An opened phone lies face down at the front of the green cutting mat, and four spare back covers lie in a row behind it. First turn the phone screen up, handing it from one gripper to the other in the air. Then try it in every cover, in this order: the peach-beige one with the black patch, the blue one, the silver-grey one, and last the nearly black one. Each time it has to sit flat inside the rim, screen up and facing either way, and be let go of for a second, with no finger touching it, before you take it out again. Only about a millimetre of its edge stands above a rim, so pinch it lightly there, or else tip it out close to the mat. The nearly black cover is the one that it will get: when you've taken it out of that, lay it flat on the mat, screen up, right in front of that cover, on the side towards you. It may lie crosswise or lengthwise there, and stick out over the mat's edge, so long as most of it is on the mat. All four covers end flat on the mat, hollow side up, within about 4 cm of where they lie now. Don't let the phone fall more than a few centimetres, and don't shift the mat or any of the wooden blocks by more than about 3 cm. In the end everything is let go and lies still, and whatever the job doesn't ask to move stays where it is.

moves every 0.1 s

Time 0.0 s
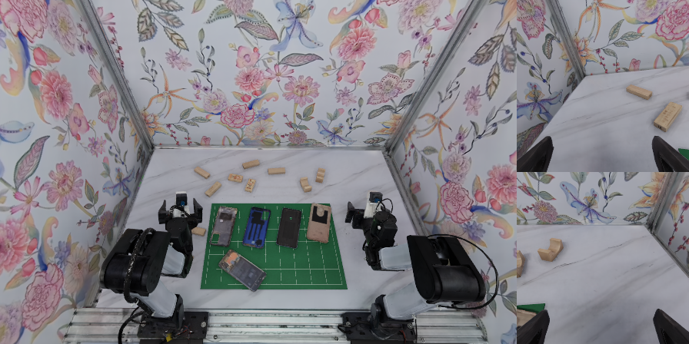C551 R599698374510530595599497490094 L433690373474511596595522523094

R499493499 L502495499499501501491
R498485498 L505490497499502502491
R487469492498489499500 L514485490494511508495
R476457487496478497500 L523481483489519514500
R464456481492464495500 L531490478482527521500
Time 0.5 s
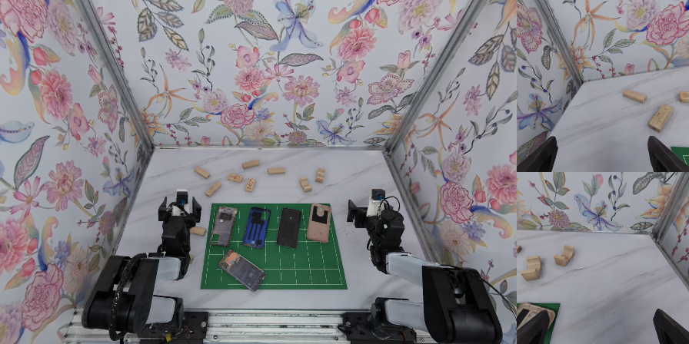C551 R596686371501528596600495501094 L436681370482510598595529514086

R457465477488454493500 L536507474474532525500
R449484471482446492500 L539525473467536529500
R443495465479442492500 L540528472464539531500
R440496461480440493500 L543526468465541532500
R441494457482440494500 L544526464465543533500
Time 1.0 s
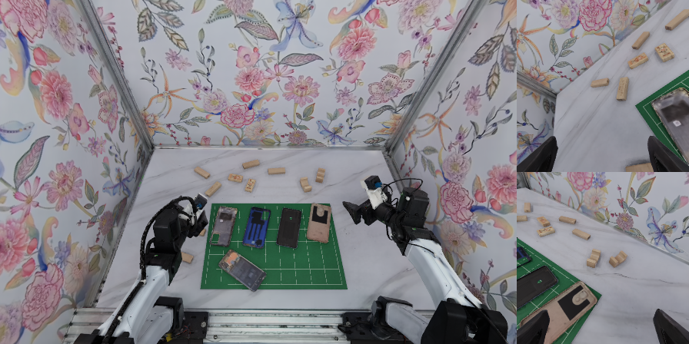C551 R583674366457541580585487552094 L447680363510535593579554471086

R444494455483441495500 L544526459466544533500
R446494452483442496500 L544524456467545532500
R449496454485448498500 L542523454468544532500
R452497454486454499500 L539523452468543532500
R462500459488466501500 L537522451469542532500
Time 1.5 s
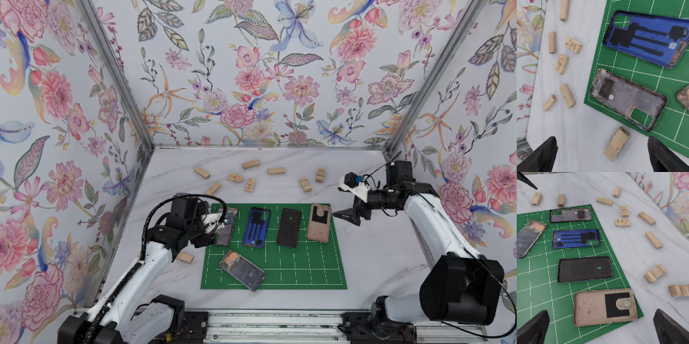C551 R564671358424559528530493595094 L467686350530577555518553417086

R471500467490477502500 L532521451470541532500
R482498476492486503500 L529522450471539533500
R489496483494492504500 L528522449472538533500
R493494489495496504500 L531528445474536532500
R494493491495497505500 L534532443476534530500
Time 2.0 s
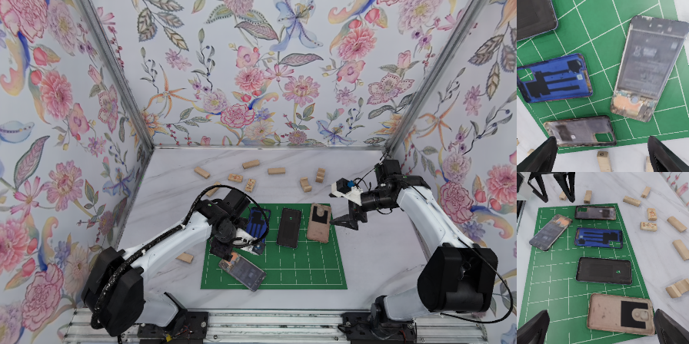C551 R560672353422561516517496599094 L486696333514598512455517412086

R494493492495497505500 L525536451483522522500
R494493492495498505500 L518536462490510514500
R495495493496498504500 L505527477496502507500
R496497494497499503500 L498523488498498505500
R497498497 L493515493498497504500
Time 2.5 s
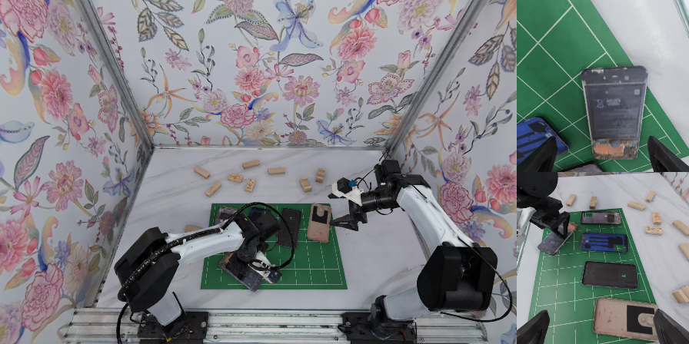C551 R559671351420558512515500599094 L495708323502600502440503420086

R498499499 L493509495498497504500
L492505494498498504500
L491504493497499504500
L490504492497499504500
L489504492497499505500
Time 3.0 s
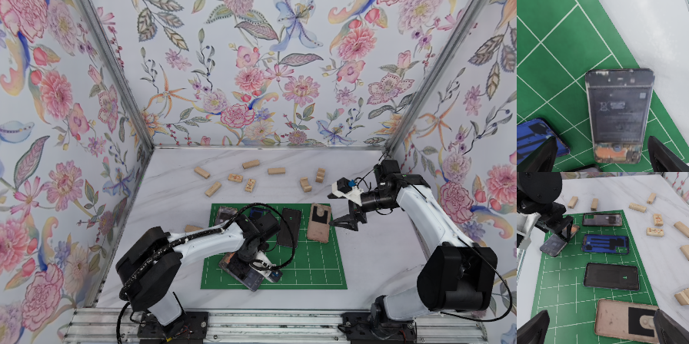C551 R558670351419558512514500599094 L495709323503600503441504420086

L490504493497499504500
L492502494498500504500
L495501495498500503500
L497501497
L498501499
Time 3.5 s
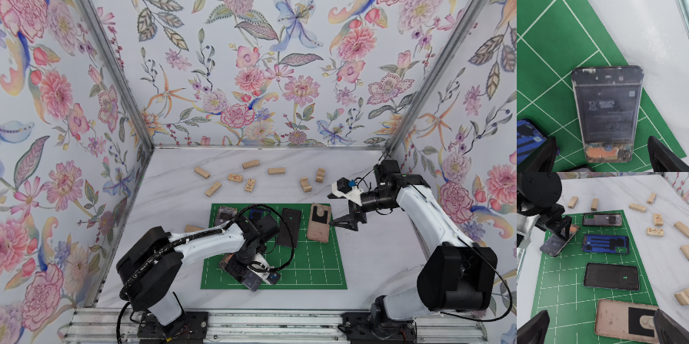C551 R558670351419558512514500599094 L493710321499600500441499419086

L500500500
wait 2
L502502499
L503504498500499499500
L503510496500498499500
L503515496500497499500
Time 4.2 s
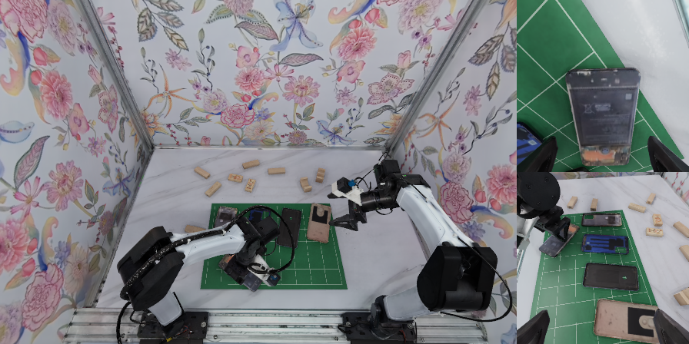C551 R558670351419558512514500599094 L493711320498600499442498419086

L505516497500497498500
L506513499501498497500
L507510501501498497500
L507509501501499497500
L507509501501499497500
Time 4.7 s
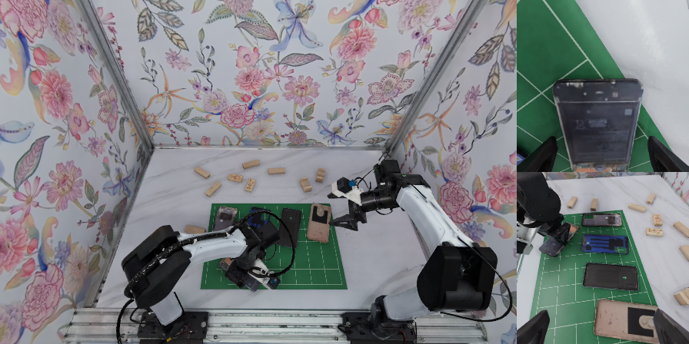C551 R558670351419558512515500599094 L493716319497600499444498417086

L506509501
L506508501
L506507502
L505505501
L505503501
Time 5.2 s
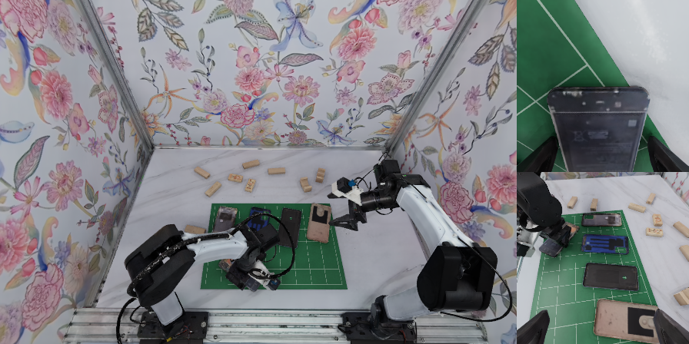C551 R558670351419558512515500599094 L493718319498600499444498417086

L504501501
L504501501
L504501500500500498495
L504501500500500498495
L503501500500500498490
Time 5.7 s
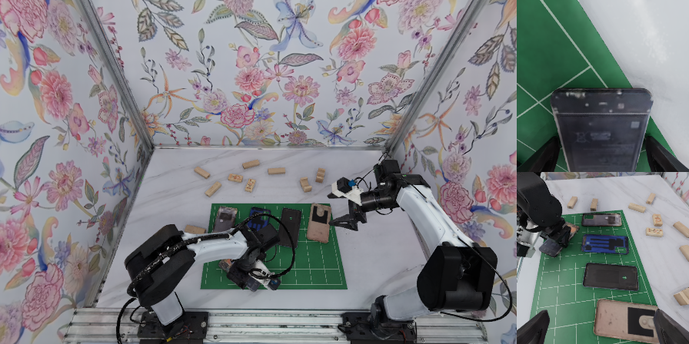C551 R558670351419558512515500599094 L493718319499600500444499417082

L502501500500500499490
L502500499499500499490
L501500499499500499490
L501500499499500500490
L501500499499501500490
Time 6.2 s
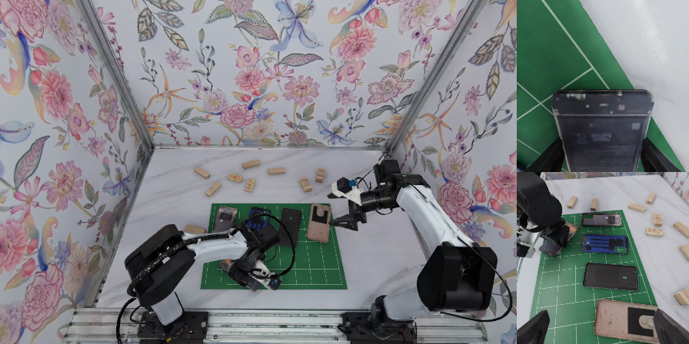C551 R558670351419558512515500599094 L494719319499600500444500417071

L501500499499500500495
L501500499499500500495
L501500499499500500495
L501500499499500500505
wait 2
L501490500
L501481501
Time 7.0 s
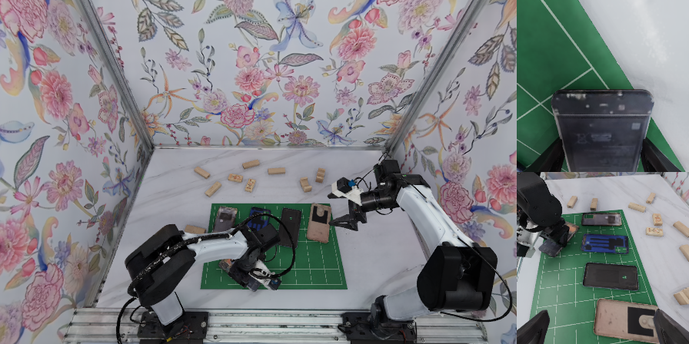C551 R558670351419558512515500599094 L494719319499600500444499417071

L504454510498498495500
L508430520497496491500
R496502499497500505488 L513420529492490477500
R492503498495499509488 L511422532487485467500
R479507495488499524493 L508437526482482461500
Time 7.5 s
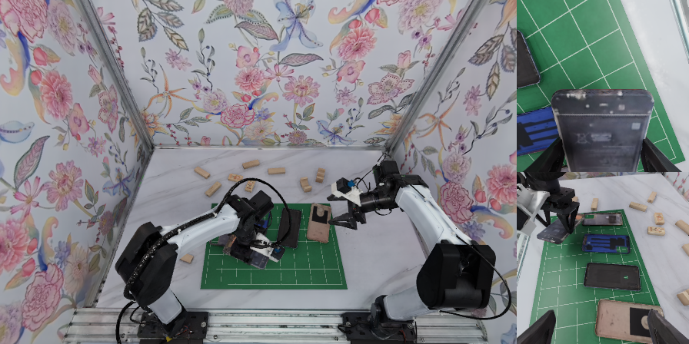C551 R557672351418556510515503599083 L498698330521597490458500409071

R466508493483498537500 L513446520479483457500
R461505493483498539500 L522450517480484453500
R463497497487499537500 L528449520481483450500
R472486503494500530500 L530450524483482448500
R478483505497500525500 L530454526482480448500
